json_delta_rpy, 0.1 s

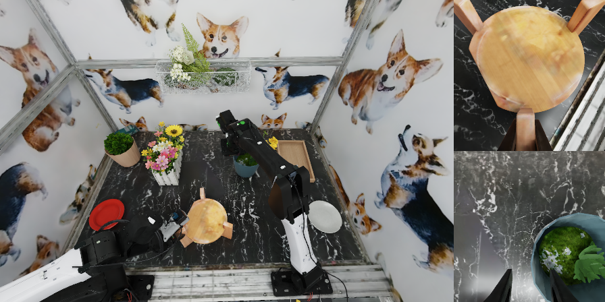R 466 -88 158, 41 3 -91, 8 -100 0, 40. L 135 105 128, 37 -54 -76, -81 -59 3, 16. Camera -60 -50 794, 64 -1 -77, -2 -100 0

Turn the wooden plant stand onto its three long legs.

{"right": {"grip": 0.44}, "left": {"position": {"x": 0.1, "y": 0.4, "z": -0.2}, "grip": 0.33}}
